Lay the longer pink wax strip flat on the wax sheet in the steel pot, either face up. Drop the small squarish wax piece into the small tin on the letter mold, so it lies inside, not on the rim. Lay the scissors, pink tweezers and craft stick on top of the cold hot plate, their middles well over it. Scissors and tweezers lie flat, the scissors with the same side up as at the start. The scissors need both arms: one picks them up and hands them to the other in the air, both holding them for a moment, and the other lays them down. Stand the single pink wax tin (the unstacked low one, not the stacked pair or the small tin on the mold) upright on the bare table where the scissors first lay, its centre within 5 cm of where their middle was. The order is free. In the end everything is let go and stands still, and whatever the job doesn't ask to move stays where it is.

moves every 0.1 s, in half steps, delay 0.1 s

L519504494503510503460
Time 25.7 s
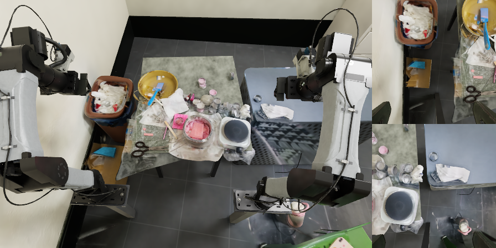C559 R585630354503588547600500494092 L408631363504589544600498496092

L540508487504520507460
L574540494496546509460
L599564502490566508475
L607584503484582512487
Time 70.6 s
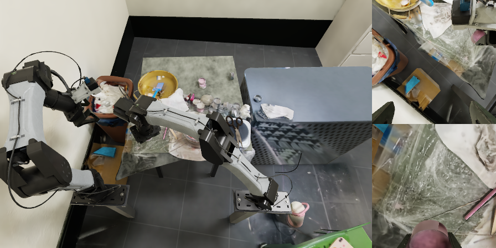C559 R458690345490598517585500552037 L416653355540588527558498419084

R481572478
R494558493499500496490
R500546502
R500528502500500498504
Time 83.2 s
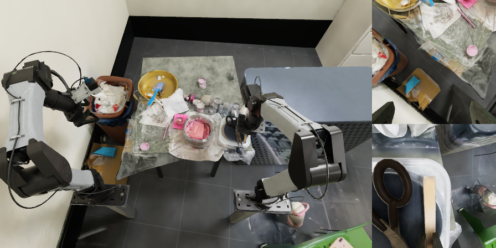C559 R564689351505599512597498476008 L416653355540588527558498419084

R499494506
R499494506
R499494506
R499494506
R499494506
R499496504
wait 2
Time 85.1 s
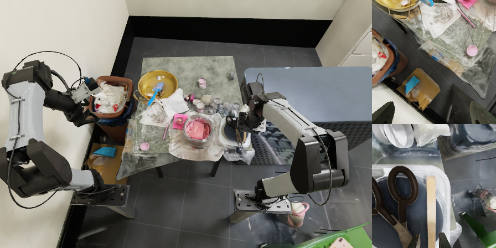C559 R563684353504598519597501476021 L416653355540588527558498419084

R391442535499514496500
R382466531505516495500
R377482519509514494500
R375486520511512493500
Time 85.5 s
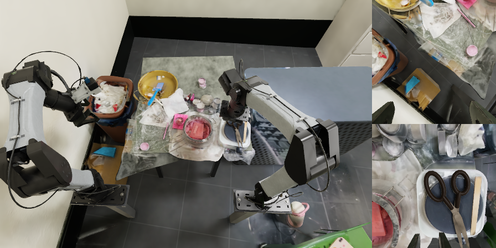C559 R539673359503597522597503476021 L416653355540588527558498419084

R376494522510512492500
R376502524512510491500
R376510524512510491500
R376514524514508491500
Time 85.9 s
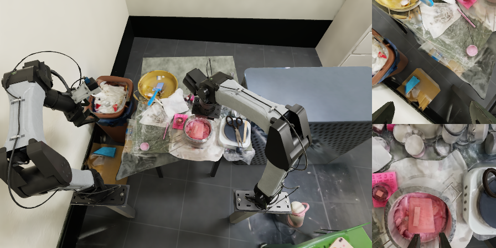C559 R514672362503596527597503477021 L416653355540588527558498419084

R376522524514508491500
R378530523514506491500
R386542523512506491500
R395550524510504492500
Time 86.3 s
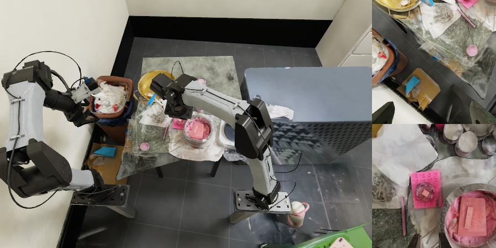C559 R490676366504594532597504477021 L416653355540588527558498419084

R418560518508504492500
R436568514508502492500
R472578504503502487500
R495586497499500486500
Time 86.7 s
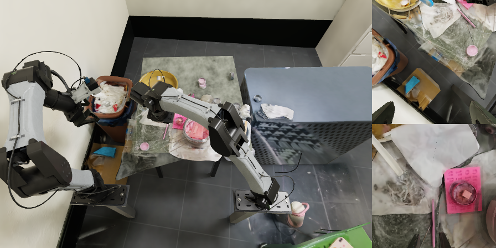C559 R477687368506594534597502477021 L416653355540588527558498419084

R510566498499500486500
R521552495497500486500
R523540495497500486500
R521536495499500486500
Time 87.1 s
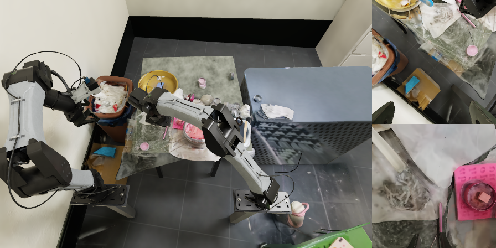C559 R476692368506594534597502477021 L416653355540588527558498419084

R520532496499500486500
R521532495499500486500
R520532496499500486500
R520530496499500486500
R518528496497500488500
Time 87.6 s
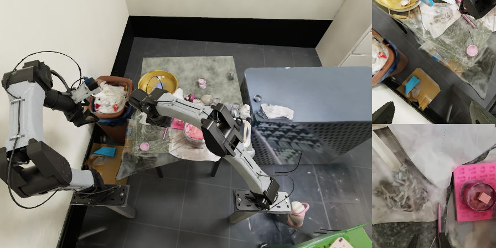C559 R476693368507594534597501477021 L416653355540588526558498419084

R513518495498500492500
R509506496
R504500499
hold
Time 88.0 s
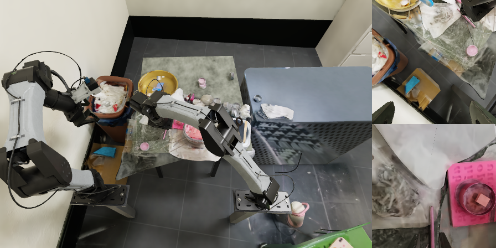C559 R478696368512594533597496477021 L416653355540588527558498419084

R500496500
R500496500
R500496500
hold
R500496500
R500496500
hold
R500496500
R498496500
R498496500
R498496500
R498496500
R498496500
R498496500
R499500496500500498500
R501506494
R498510492497498497500
R500514490
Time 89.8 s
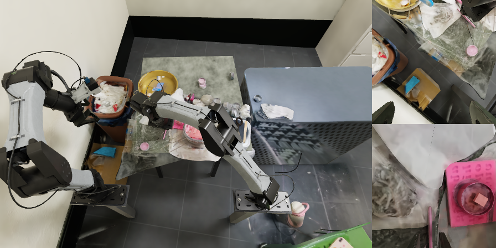C559 R479697367512594532597495477021 L416653355540588526558498419084

R500518492497498495500
R500524492497498495500
R500530492494498493500
R502536491494500493500
R501536494494500493500
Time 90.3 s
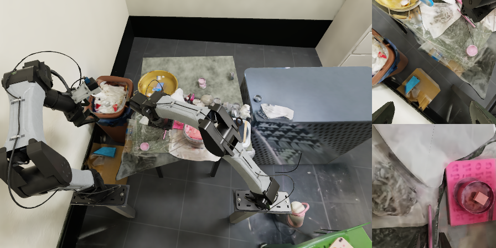C559 R479697367513594532597494477021 L416653355540588526558498419084

R501538494494500493500
R501538494494498493500
R501538494497498495500
R501538494494498493500
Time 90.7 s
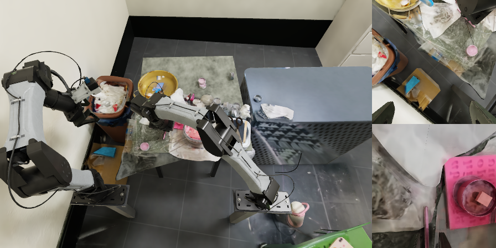C559 R480700366515594530597492477021 L416653355540588526558498419084

R504542491494500491500
R503544493494500493500
R501540494494500493500
R500500500500500500500
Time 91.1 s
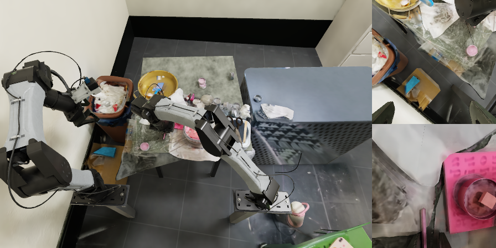C559 R480702366517594529597490477021 L416653355540588526558498419084

R500500500
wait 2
R502502498500500498478
R502502498500500498478
R500502500500500500495
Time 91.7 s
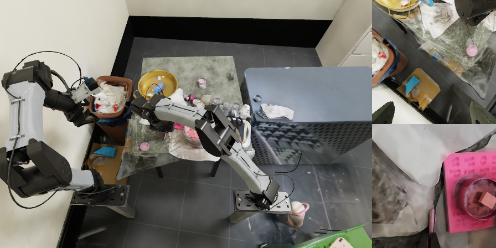C559 R480702366517594529597490477003 L416653355540588526558498419084

hold
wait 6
R498460500503500505497
R495416503509498512497
R513382501507490511497
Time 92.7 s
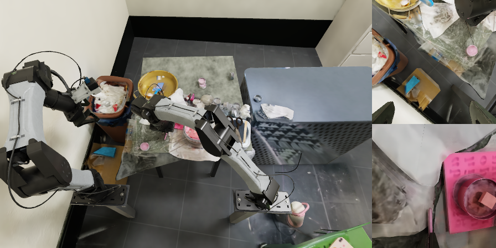C559 R480701366517594529597490477003 L416653355540588526558498419084

R529354502504482509497
R562368494502470508497
R588398490499460506497
R616430488497454507497
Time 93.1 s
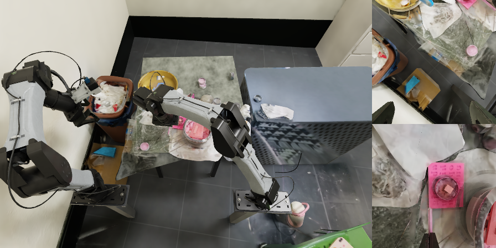C559 R489682363511594532599492489003 L416653355540588526558498419084

R622448487497450507497
R625462480497446507497
R622472479500442508497
R620486479500442508497
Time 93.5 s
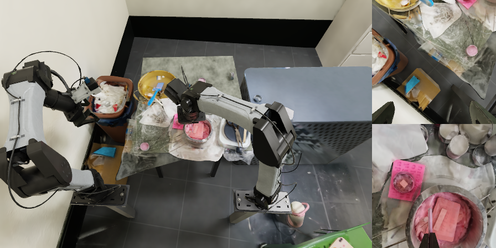C559 R512676360500594533599496511003 L416653355540588526558498419084

R620494479500444508497
R613506481502450508497
R607512484502456508497
R588522489501468506497
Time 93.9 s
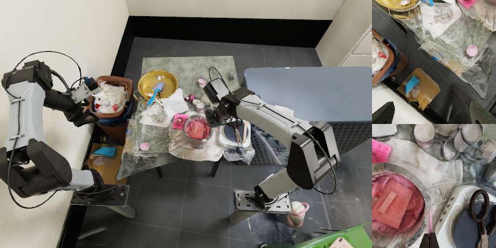C559 R533677358493594533596498527003 L416653355540588526558498419084

R570526492503478505497
R542540495499486504497
R524550497494494501497
R504542501495496503497
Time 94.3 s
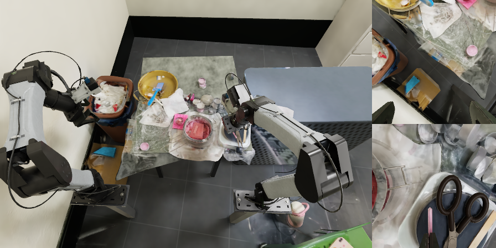C559 R547684356491594532594497534003 L416653355540588526558498419084

R498534502
R497520503
R495508503
R495504505
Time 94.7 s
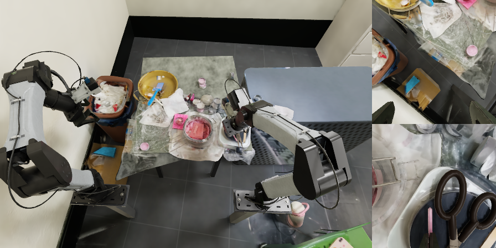C559 R548688356492595530594497534003 L416653355540588526558498419084

R495502505
R495502505
R495502505
R495502503
R495500503
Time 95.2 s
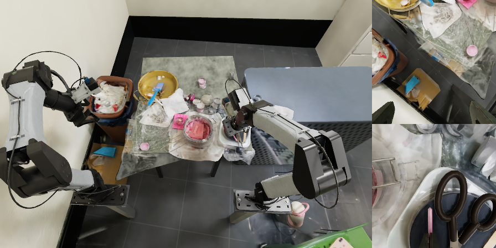C559 R548689356490595530594499534003 L416653355540588526558498419084

R497498503
hold
R499498504
R499498504
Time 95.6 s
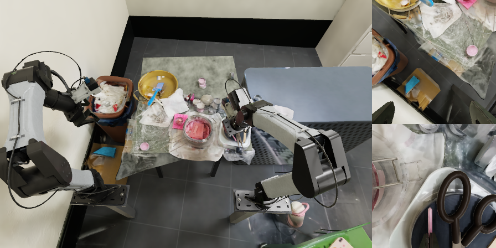C559 R547689356489595529594500535003 L416653355540588526558498419084

hold
hold
R500496502
R500496502
R500496502
R500496502
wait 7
R498496502502502500514
R500498502502502498509
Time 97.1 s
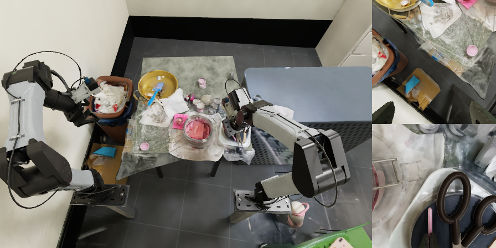C559 R547689356489595529594500535006 L416653355540588526558498419084

R498498502502500500505
hold
hold
hold
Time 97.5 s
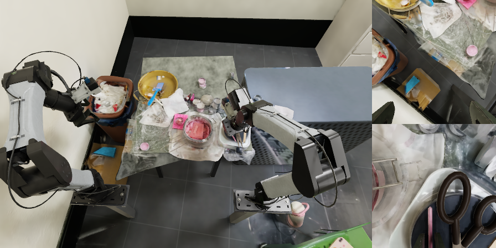C559 R547689356489595529594500535012 L416653355540588526558498419084

hold
R498470502511502504500
R499442504520502506500
R502400510518500506540
R505374513509498504540
R517384502509494502536
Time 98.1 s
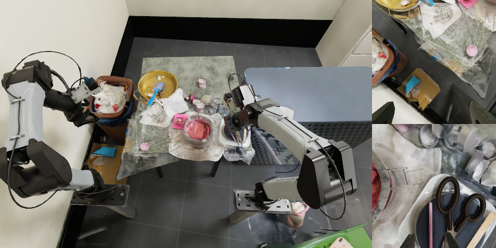C559 R547678356487593536594500535042 L416653355540588526558498419084

R534404488509494502518
R549452460502494500509
R549482452
R539516463491496498500
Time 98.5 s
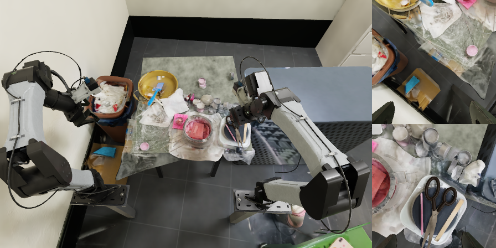C559 R553663355487591540594498534069 L416653355540588526558498419084

R528544471481498496500
R515556476477498497500
R507550478479498499500
R501538479484498500500
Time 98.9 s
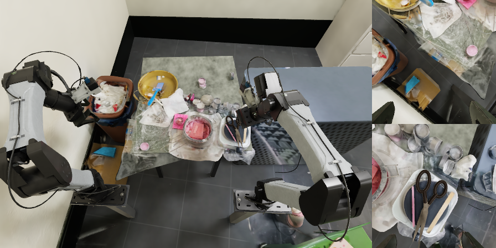C559 R558663353489591540594497533069 L416653355540588526558498419084

R500534480486498501500
R500534482486498501500
R500534480486498501500
R501526485488498501500
